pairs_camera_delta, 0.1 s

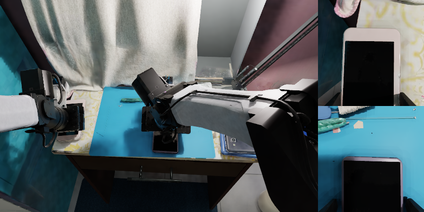R 20 50 658, 2 19 98, 100 5 -3, 84. L -264 46 667, -3 14 99, 100 -8 4, 70. Camera 581, -1 -59 -81

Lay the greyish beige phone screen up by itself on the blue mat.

R: position x=-3 y=-20 z=-21 rotation rx=+2.5 ry=-1.5 rz=+1.2 grip=+1 | L: position x=+0 y=-8 z=-7 rotation rx=+1.4 ry=-0.3 rz=+0.2 grip=-11
